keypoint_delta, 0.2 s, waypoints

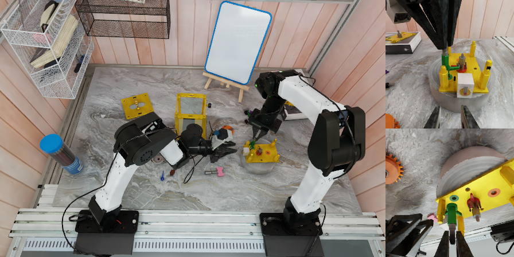R 248 717 427, -15 96 -22, 84 1 -54, 6. L 172 771 410, 98 16 9, 9 1 -100, 23. Camera 839, 2 84 54, 100 -2 0

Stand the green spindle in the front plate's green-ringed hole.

R504505499503500493494499499 L500500500500500496500500505
